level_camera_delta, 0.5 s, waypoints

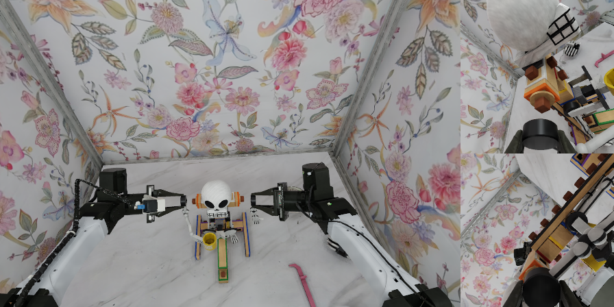R 61 604 392, -92 32 24, 2 65 -76, 31. L -160 590 383, 96 19 19, 3 61 -79, 32. Camera 866, -2 72 70, 100 2 0

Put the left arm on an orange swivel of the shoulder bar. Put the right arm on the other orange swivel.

R496489499506498501469 L501499498499501499468
